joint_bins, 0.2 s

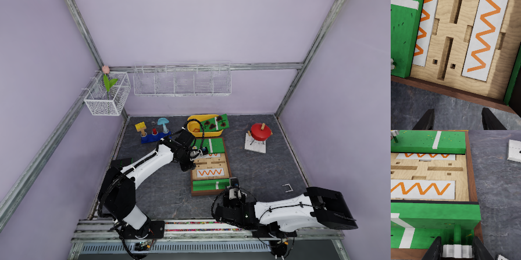R joints 84 75 26 -22 61 69, 169 -113 74, 88 6 -46, 7 -100 0, 30. L joints -35 91 71 -50 9 38, 279 76 123, 18 -32 -93, -95 -28 -9, 50. Camera -118 54 877, 64 0 -77, -1 -100 -1

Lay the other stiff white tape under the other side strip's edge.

128 128 128 128 128 128 75 138 115 116 126 125 117 137
